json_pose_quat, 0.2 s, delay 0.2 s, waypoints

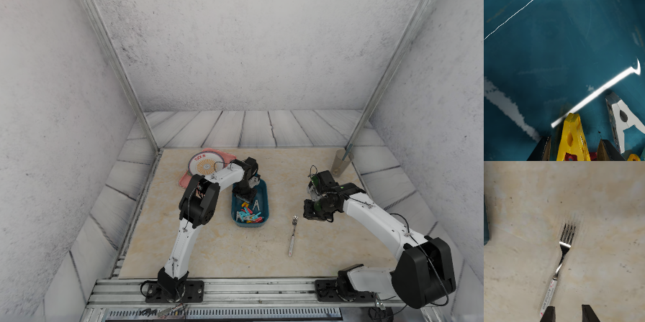R 241 -202 126, 20 20 -96, -1 -98 -21, 22. L 368 38 26, -4 -17 -99, -57 -80 16, 35. Camera -139 59 879, 67 0 -74, 0 -100 -1
{"right": {"position": [0.241, -0.202, 0.126], "rotation": [0.104, -0.990, 0.014, -0.098], "gripper": 0.022}, "left": {"position": [0.368, 0.038, 0.026], "rotation": [0.086, 0.949, -0.302, 0.006], "gripper": 0.035}}

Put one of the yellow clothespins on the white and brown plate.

{"right": {"position": [0.240, -0.202, 0.126], "rotation": [0.097, -0.990, 0.015, -0.101]}, "left": {"position": [0.366, 0.041, 0.018], "rotation": [0.080, 0.952, -0.294, 0.002], "gripper": 0.011}}
